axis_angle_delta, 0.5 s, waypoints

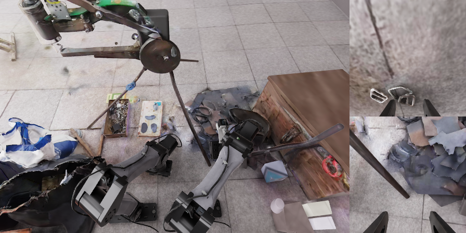R 202 -233 162, 41 9 -91, 4 -100 -8, 56. L 161 15 20, -1 1 -100, -20 -98 0, 37. Camera -108 -50 901, 55 -1 -84, -5 -100 -2

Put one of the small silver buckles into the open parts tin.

right position: 0.0 0.0 0.0; rotation: -0.60 0.52 -0.61 0.2; gripper: 5.5
left position: -0.5 0.5 -0.8; gripper: 3.7
